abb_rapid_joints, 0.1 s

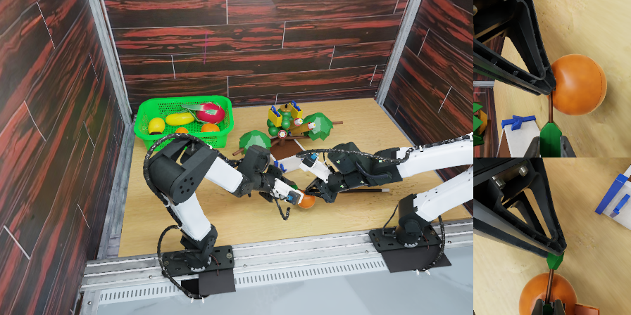R joints 63 62 28 -11 4 8, 148 -42 92, 38 59 -71, 82 -58 -4, 9. L joints -48 78 23 22 24 85, 178 5 85, 20 -84 -51, -45 38 -81, 20. Camera -462 256 835, 72 -9 -68, -12 -99 0
T_ROB_R: MoveAbsJ [63.5,62.0,28.1,-11.2,4.4,7.8], vmax, fine, tool0;
T_ROB_R: g_MoveTo 9.0;
T_ROB_L: MoveAbsJ [-48.4,78.1,22.9,21.7,24.4,84.9], vmax, fine, tool0;
T_ROB_L: g_MoveTo 19.8;

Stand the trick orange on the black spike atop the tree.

T_ROB_R: g_MoveTo 0.0;
T_ROB_L: MoveAbsJ [-48.5,78.4,23.2,21.9,25.2,85.1], vmax, fine, tool0;
T_ROB_L: g_MoveTo 8.6;
